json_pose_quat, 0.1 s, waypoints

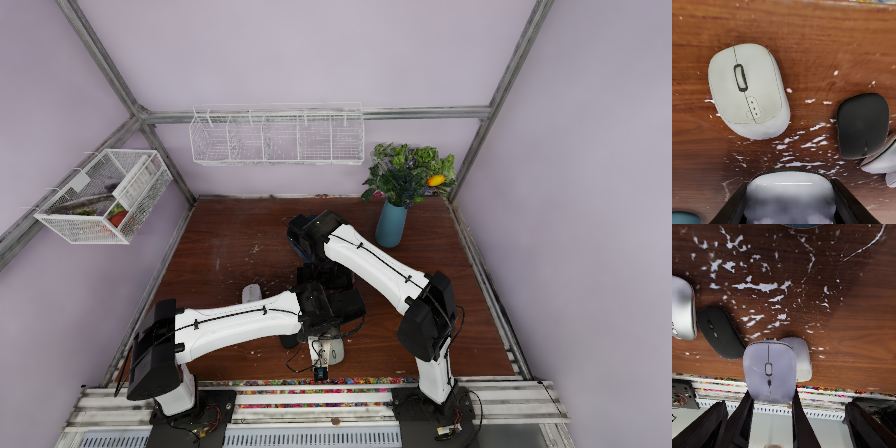R 235 -29 165, -12 5 -99, 8 -100 -6, 83. L 162 -14 102, 20 4 -98, -6 100 3, 55. Camera -46 -59 798, 63 0 -78, -1 -100 0
{"right": {"position": [0.235, -0.029, 0.165], "rotation": [0.028, -0.997, -0.040, 0.059], "gripper": 0.083}, "left": {"position": [0.162, -0.014, 0.102], "rotation": [0.103, -0.031, 0.994, 0.019], "gripper": 0.055}}

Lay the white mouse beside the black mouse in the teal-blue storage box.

{"right": {"position": [0.238, -0.017, 0.157], "rotation": [0.014, -0.998, -0.031, 0.051], "gripper": 0.084}, "left": {"position": [0.167, -0.012, 0.109], "rotation": [0.120, -0.029, 0.992, 0.011], "gripper": 0.036}}
